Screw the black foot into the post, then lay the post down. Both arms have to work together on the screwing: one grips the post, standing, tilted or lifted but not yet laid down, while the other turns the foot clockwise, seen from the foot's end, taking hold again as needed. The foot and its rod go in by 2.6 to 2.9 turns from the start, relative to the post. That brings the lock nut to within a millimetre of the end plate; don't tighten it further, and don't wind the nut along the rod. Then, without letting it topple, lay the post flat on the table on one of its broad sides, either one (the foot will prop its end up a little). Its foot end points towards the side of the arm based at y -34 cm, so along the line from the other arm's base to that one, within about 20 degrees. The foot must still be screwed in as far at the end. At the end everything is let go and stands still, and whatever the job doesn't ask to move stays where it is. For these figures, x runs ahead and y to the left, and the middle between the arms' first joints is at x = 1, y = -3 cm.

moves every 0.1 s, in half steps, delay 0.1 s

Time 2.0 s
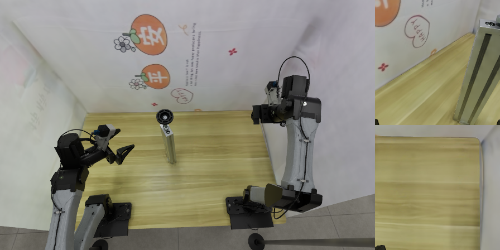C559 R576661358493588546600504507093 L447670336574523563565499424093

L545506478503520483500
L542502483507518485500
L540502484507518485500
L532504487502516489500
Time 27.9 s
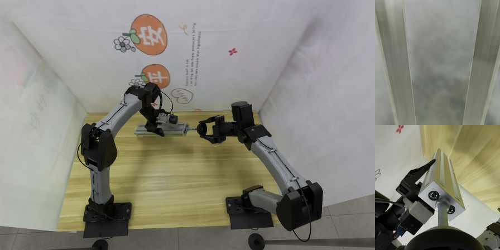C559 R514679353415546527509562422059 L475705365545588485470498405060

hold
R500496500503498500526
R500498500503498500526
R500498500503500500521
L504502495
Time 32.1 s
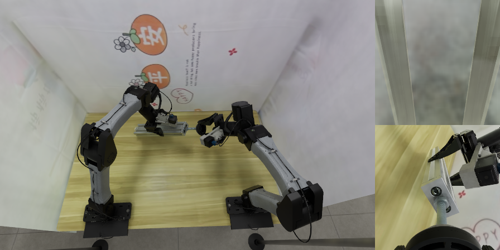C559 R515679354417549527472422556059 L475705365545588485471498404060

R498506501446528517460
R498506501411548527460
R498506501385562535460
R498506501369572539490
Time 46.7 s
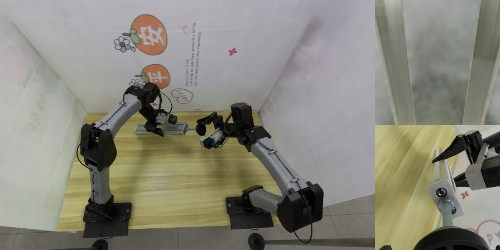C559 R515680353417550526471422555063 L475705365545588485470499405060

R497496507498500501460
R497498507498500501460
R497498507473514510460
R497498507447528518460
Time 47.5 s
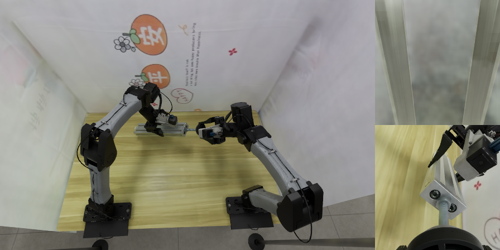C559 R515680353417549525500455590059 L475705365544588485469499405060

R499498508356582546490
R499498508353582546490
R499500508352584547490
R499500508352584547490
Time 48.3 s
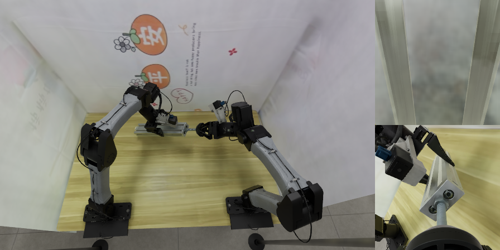C559 R515679352415547525553579530059 L475705365545588485469499405060

R497498502353582548490
R495498503353582548490
R496496505366574543490
R496496505381566540490
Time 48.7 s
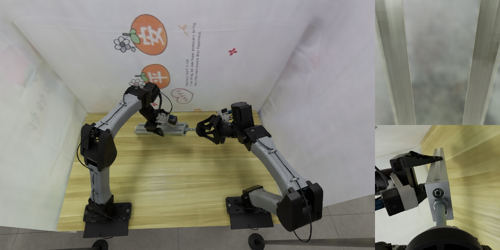C559 R514679352415547526531583453059 L475705365545588485469500405060

R496496505419544528490
R496496505453528516490
R496496505477514509490
R497498507489508505490
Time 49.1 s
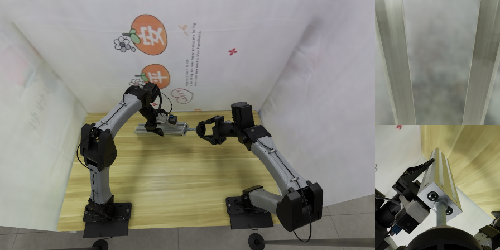C559 R514679352415546526512565425059 L475705365545588485469500405060

R497498507495506503490
R497498507
R499498506
R499500506
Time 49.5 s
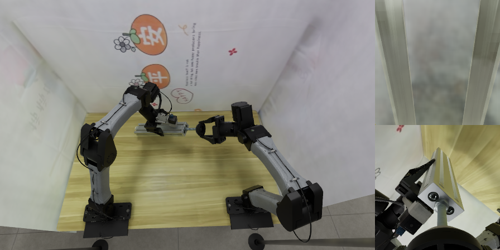C559 R514679353415546527509563423059 L475705365546588485469500405060

R500502503 L498504501
L498504501
L498504501
hold
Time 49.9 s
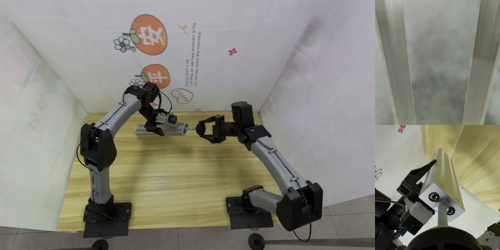C559 R514679353415545527509563423059 L475705365546588485470499405060

hold
R500502500499498498534
R500502500499498498534
R500502500500498500526
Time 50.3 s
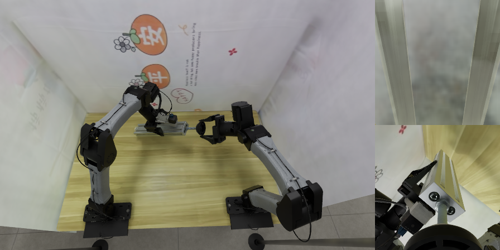C559 R514679353415546528509563423091 L474705365545588485474497403060

L502500499503508498490
L503500498505510497490
L503500498505510497490
R520488491 L503500498502510496490
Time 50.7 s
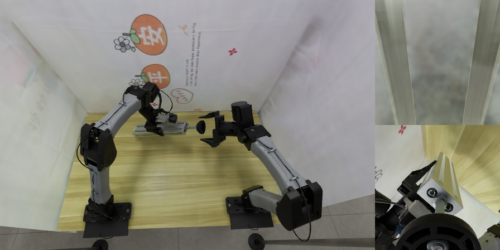C559 R514679353415546528509563423091 L474705366544589486474498404060

R540476484 L501500494500506497490
R559456480 L502504496500502500490
R567436480512496504500 L503508493498498504490
R565432478515494504500 L503512493499494506490
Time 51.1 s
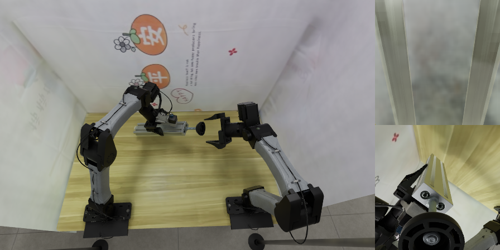C559 R524677350417550526509557418091 L475705366544589486471500404060

R550440481518492504500 L504526492500486517490
R540450484518492504500 L499540488500478527490
R522464489516492506500 L495548486499470537490
R508474494515494504500 L491552487500464542490
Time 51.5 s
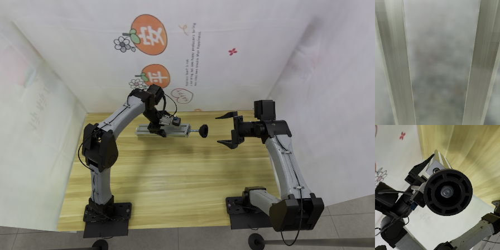C559 R532671348416548527509560420091 L478710364537592489475499403060

R501484494510494503500 L485554493504460544490
R501486494505498504500 L480560497505458545490
R500488497 L477574499504458547490
R500488497 L474580501504460544490
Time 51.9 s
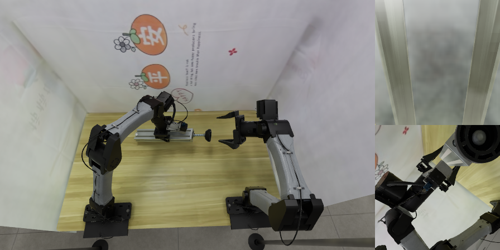C559 R532670348416547526510562422091 L479717363522597496489498401060

R500490497 L472578503502466538490
R500492497 L467570502500474532490
R500494500 L469556505503480525490
L475550506505486521490
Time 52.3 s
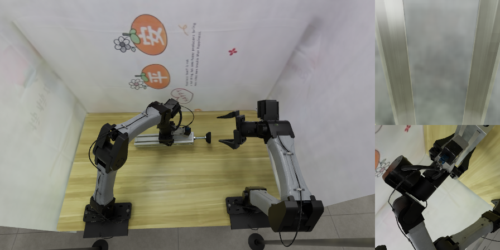C559 R532669347415545527510563423091 L479726363512599497500497400060

L474544501504488519490
L474542499502490516490
L474538499502492516490
L476536500503494515490
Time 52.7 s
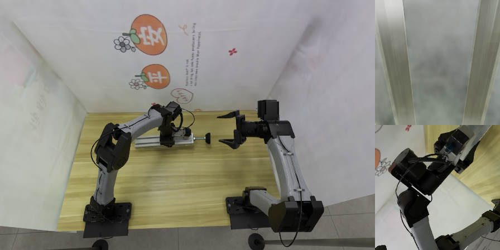C559 R532668347415545527510563423091 L479730363510599498502498400060

L476536500503494515490
L476536500500494514490
L477536499499494513490
L479534498498494511490
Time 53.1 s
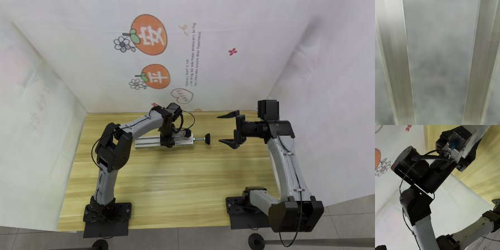C559 R532668347415545527509563423091 L479732363508600500502499400060

L478532496498494511490
L479532495498494511490
L479530495497494510490
L478530493497494510490
L479530495497494510490
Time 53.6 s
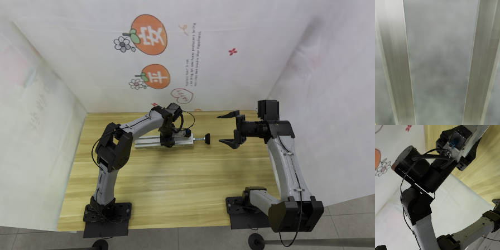C559 R532668347415545527509563423091 L478733363508600500502500400060

L483526493497496510490
L488520494497496507490
L491514494496496505490
L491514494496496505490
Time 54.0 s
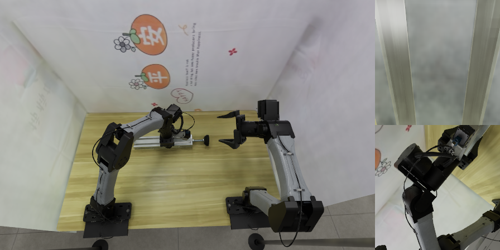C559 R532668347415545527509563423091 L477734363506600500503500400060

L491514494496496505490
L491514494496496505490
L491514494498496504490
L491514494496496505490
L491514494496496505490
L491514494496496505490
L491514494496496505490
L491514494496496505490
L491514494496496505533
L491514494496496505533
L491514494498498504526
L492512496
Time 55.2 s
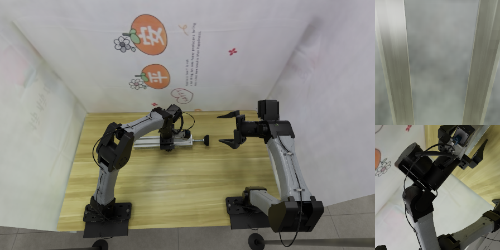C559 R532668347415545527509563423091 L477735362506600499504499400092

L494506499
L497500502
L495476503
L495454503
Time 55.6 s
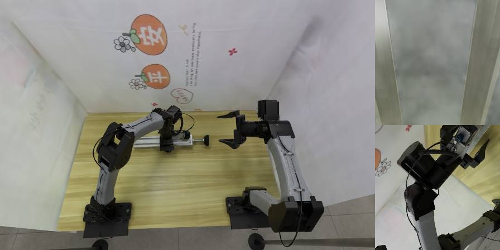C559 R532668347415545527509563423091 L477736362505600498504498400092

L497410507
L505368521509502496500
L511362529514502492500
L511370529517502490500
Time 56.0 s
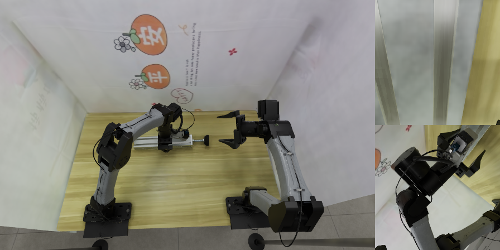C559 R532668347415545527509563423091 L475725360500600492505492400092

L507404524517502490500
L505432521516502491500
L504448517514502492500
L502452516513502494500
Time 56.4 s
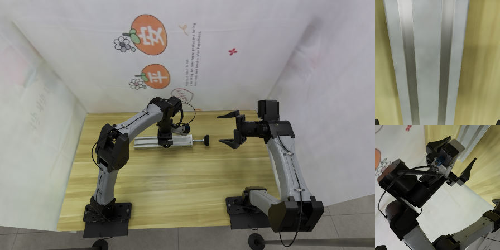C559 R532668347415545527509563423091 L476720361501600494505494400092

L503452515513502494500
L503452515513502494500
L502458513513500494500
L500470510509500496500
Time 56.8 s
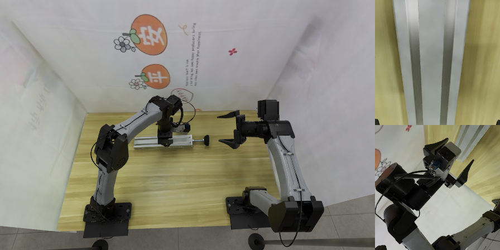C559 R532668347415545527509563423091 L476715362504600498504497400092

L497486507
L497500502
L498504501
L500504500
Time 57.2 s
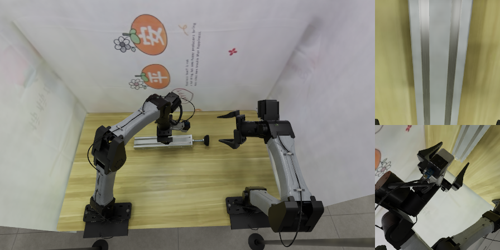C559 R532668347415545527509563423091 L476713363504600500504500400092

L500504500
L500504500
L500504500
L500504500
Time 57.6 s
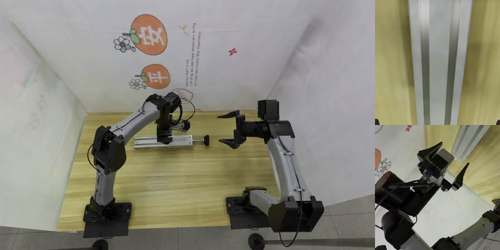C559 R532668347415545527509563423091 L476713363504600500504500400092

L500504500
L500504500
L500504500
L500504500
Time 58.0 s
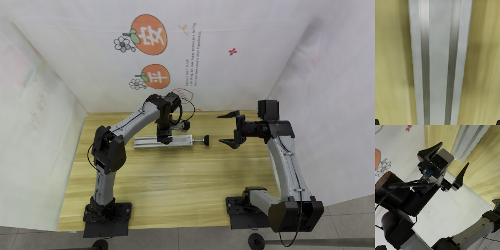C559 R532668347415545527509563423091 L476713363504600500504500400092

L500504500
L500504500
L500504500
L500504500
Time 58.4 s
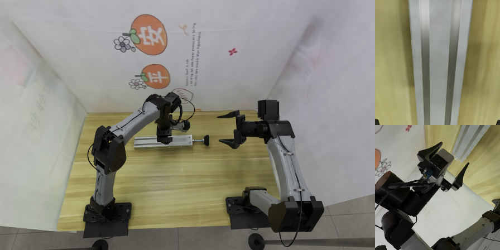C559 R532668347415545527509563423091 L476713363504600500504500400092

L500504500
L500504500
L500504500
L500504500
done
